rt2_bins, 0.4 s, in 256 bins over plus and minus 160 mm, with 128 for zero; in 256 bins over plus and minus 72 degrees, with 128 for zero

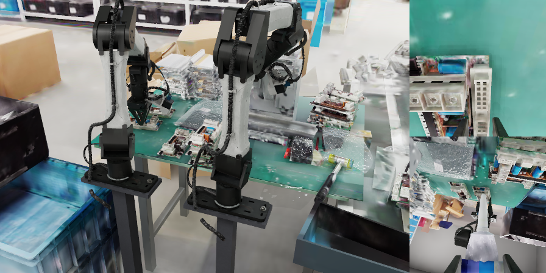R 295 -87 245, 15 69 -71, -98 0 -21, 37. L 305 257 35, 0 0 -100, -98 -17 0, 22. Camera -725 -368 638, 81 31 -49, 36 -93 0

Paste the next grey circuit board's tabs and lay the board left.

0 128 128 128 128 128 128 160 133 129 155 129 125 129 194
